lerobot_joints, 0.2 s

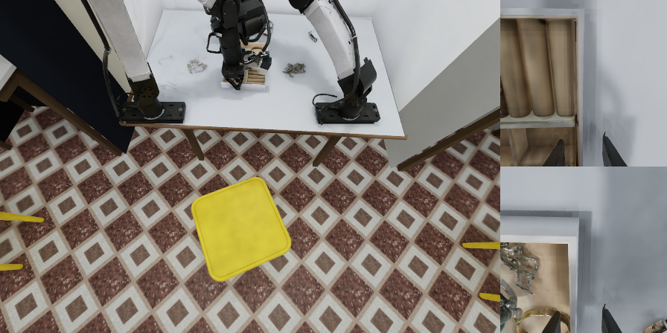R joints 46 147 133 -82 5 -40, 334 17 33, -2 -12 -99, 100 -6 -1, 30. L joints -64 97 53 -42 5 29, 117 43 26, -3 -11 -99, -100 6 3, 29. Camera -414 7 539, 39 -1 -92, 0 -100 1
{"right_j1.pos": 46.0, "right_j2.pos": 146.7, "right_j3.pos": 132.8, "right_j4.pos": -82.2, "right_j5.pos": 5.0, "right_j6.pos": -40.3, "right_grip.pos": 32, "left_j1.pos": -64.0, "left_j2.pos": 97.0, "left_j3.pos": 53.4, "left_j4.pos": -41.9, "left_j5.pos": 5.0, "left_j6.pos": 29.2, "left_grip.pos": 32}

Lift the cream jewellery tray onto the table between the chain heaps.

{"right_j1.pos": 44.7, "right_j2.pos": 140.2, "right_j3.pos": 133.5, "right_j4.pos": -87.4, "right_j5.pos": 4.8, "right_j6.pos": -41.7, "right_grip.pos": 33, "left_j1.pos": -62.5, "left_j2.pos": 87.8, "left_j3.pos": 59.3, "left_j4.pos": -54.3, "left_j5.pos": 5.4, "left_j6.pos": 30.4, "left_grip.pos": 33}
